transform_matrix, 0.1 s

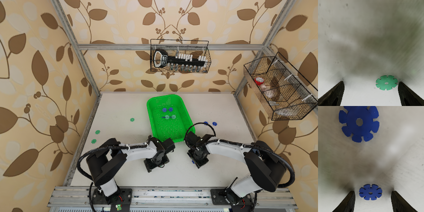R 180 -149 13, 0 0 -100, -86 -51 0, 54. L 157 79 14, 0 0 -100, 45 -89 1, 83. Camera -114 63 882, 64 0 -77, 0 -100 0
right matrix: 0.510 -0.860 -0.002 0.180 -0.860 -0.510 0.002 -0.149 -0.003 0.000 -1.000 0.013; gripper: 0.054
left matrix: 0.892 0.452 0.004 0.157 0.452 -0.892 -0.005 0.079 0.001 0.006 -1.000 0.014; gripper: 0.083

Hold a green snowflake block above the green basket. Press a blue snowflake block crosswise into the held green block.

right matrix: 0.512 -0.859 0.007 0.182 -0.859 -0.512 0.012 -0.148 -0.006 -0.013 -1.000 0.009; gripper: 0.053
left matrix: 0.892 0.452 0.007 0.158 0.452 -0.892 -0.010 0.077 0.002 0.012 -1.000 0.010; gripper: 0.082
